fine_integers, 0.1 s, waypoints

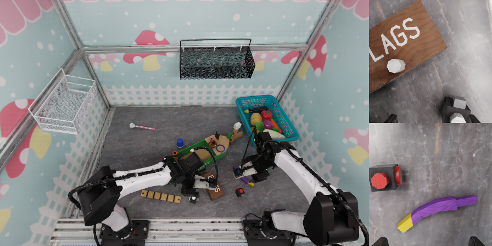R 210 -243 105, 4 22 -98, 94 32 11, 67. L 147 -11 87, -4 -45 -89, -98 18 -5, 57. Camera -118 47 886, 63 0 -78, 0 -100 0
21015,-24257,10541,-17577,-24723,-3094,6670,14656,-1075,8748,17625,-21430,4775,5662

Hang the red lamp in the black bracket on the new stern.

16617,-23369,9198,-16595,-24258,-2214,6732,13756,1994,9238,15956,-22104,4331,5656
